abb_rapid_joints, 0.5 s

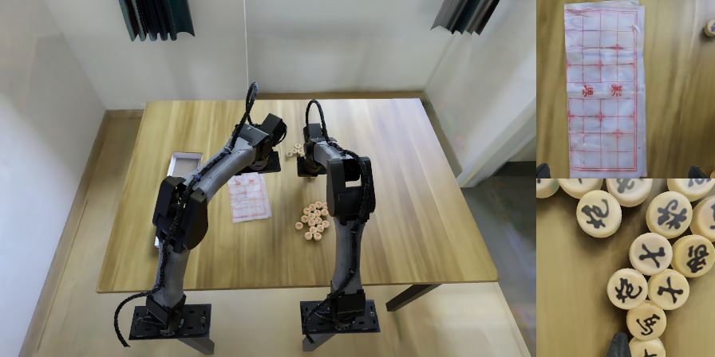R joints 5 128 92 -36 2 6, 486 -196 14, 30 -1 -95, -2 -100 0, 0. L joints -35 119 109 -63 -15 -39, 409 -6 156, 39 4 -92, 10 -99 0, 92. Camera -157 -13 932, 56 -3 -83, -3 -100 2
T_ROB_R: MoveAbsJ [4.9,127.5,91.6,-36.4,2.0,5.7], vmax, fine, tool0;
T_ROB_R: g_MoveTo 0.0;
T_ROB_L: MoveAbsJ [-35.2,119.2,109.5,-63.0,-15.1,-38.8], vmax, fine, tool0;
T_ROB_L: g_MoveTo 91.9;

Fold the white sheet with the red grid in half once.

T_ROB_R: MoveAbsJ [3.5,126.4,90.0,-35.5,1.4,4.2], vmax, fine, tool0;
T_ROB_R: g_MoveTo 0.2;
T_ROB_L: g_MoveTo 93.1;
